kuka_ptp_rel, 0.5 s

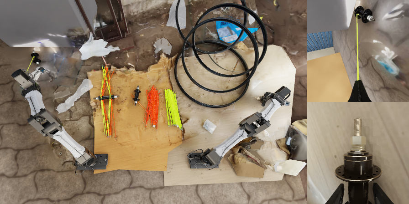R joints -51 155 140 -45 2 56, 395 -852 23, 29 -40 -87, -89 22 -40, 46. L joints 37 135 116 -9 -9 89, 517 788 169, 60 65 -47, -37 -30 -88, 2. Camera 7 -10 1170, 31 -2 -95, -1 -100 2

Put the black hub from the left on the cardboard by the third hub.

R: PTP_REL {A1 0.36, A2 -0.47, A3 -0.67, A4 2.07, A5 1.92, A6 0.58}
R: GRIP(44.2)
L: PTP_REL {A1 0.00, A2 0.02, A3 0.12, A4 -0.05, A5 0.00, A6 0.00}
L: GRIP(0.0)
